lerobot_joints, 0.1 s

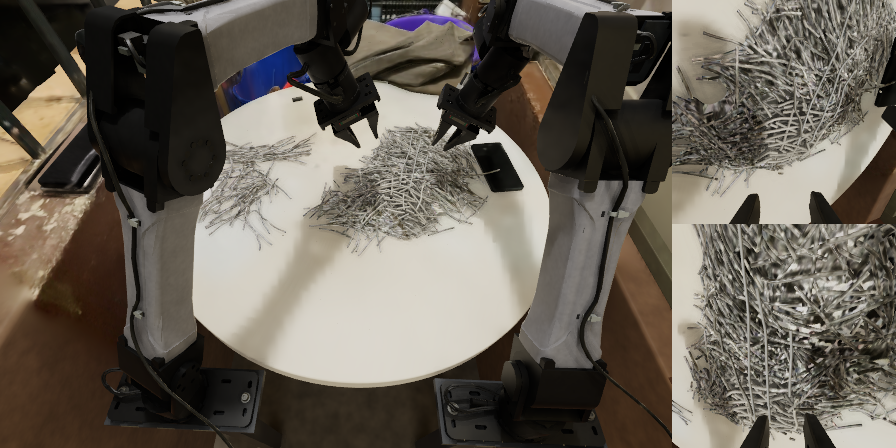R joints 1 125 113 -73 -18 16, 444 -168 116, 7 32 -94, -25 -91 -33, 23. L joints -25 120 113 -66 19 -41, 403 -18 160, 10 -41 -91, 20 -89 42, 32. Camera -84 -2 549, 60 5 -80, 5 -100 -3
{"right_j1.pos": 0.7, "right_j2.pos": 125.2, "right_j3.pos": 113.3, "right_j4.pos": -72.7, "right_j5.pos": -18.0, "right_j6.pos": 16.3, "right_grip.pos": 25, "left_j1.pos": -25.2, "left_j2.pos": 119.7, "left_j3.pos": 112.7, "left_j4.pos": -65.9, "left_j5.pos": 19.4, "left_j6.pos": -41.2, "left_grip.pos": 34}

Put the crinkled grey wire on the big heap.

{"right_j1.pos": 0.7, "right_j2.pos": 125.2, "right_j3.pos": 113.3, "right_j4.pos": -72.7, "right_j5.pos": -18.0, "right_j6.pos": 16.3, "right_grip.pos": 26, "left_j1.pos": -25.0, "left_j2.pos": 117.9, "left_j3.pos": 110.8, "left_j4.pos": -67.8, "left_j5.pos": 19.9, "left_j6.pos": -40.0, "left_grip.pos": 36}
